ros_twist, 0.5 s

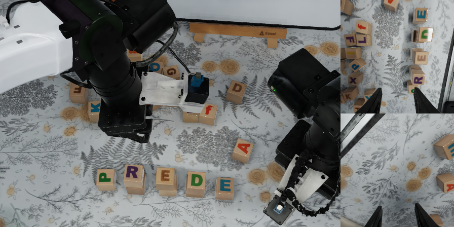R 160 -180 86, 0 -1 -100, 60 80 0, 48. L 212 72 137, 0 -23 -97, -100 -3 0, 47. Camera -99 -1 724, 49 5 -87, 7 -100 -2

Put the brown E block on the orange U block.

right_twist: {linear: {x: 0.000, y: 0.000, z: 0.000}, angular: {x: 0.00, y: 0.00, z: 0.00}}
right_gripper: {position: 0.048}
left_twist: {linear: {x: 0.000, y: 0.000, z: -0.001}, angular: {x: 0.00, y: 0.00, z: 0.00}}
left_gripper: {position: 0.048}
